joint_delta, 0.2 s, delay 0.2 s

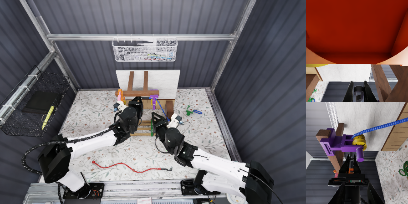R joints 55 60 33 25 30 90, 273 -66 292, 91 41 -3, -2 -3 -100, 32. L joints -51 93 61 31 -43 -90, 386 12 306, 99 -14 -1, 1 0 100, 13. Camera -131 -53 891, 64 -2 -77, -2 -100 0

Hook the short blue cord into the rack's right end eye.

R502582543561474502501 L472450442514443502487
